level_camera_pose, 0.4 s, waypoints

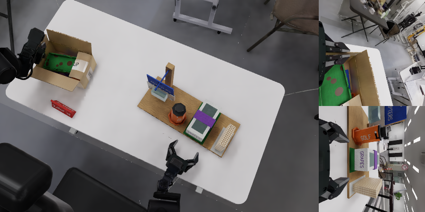R 122 1294 236, 51 27 82, 85 0 -53, 93. L -512 1180 658, 1 66 75, 87 36 -33, 8. Camera 1340, 0 95 31, 100 0 0
R530824309551527582585500447093 L372795414501566575587536467008

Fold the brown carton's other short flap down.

R530824309551526582584500446094 L378789412493562578582548468006
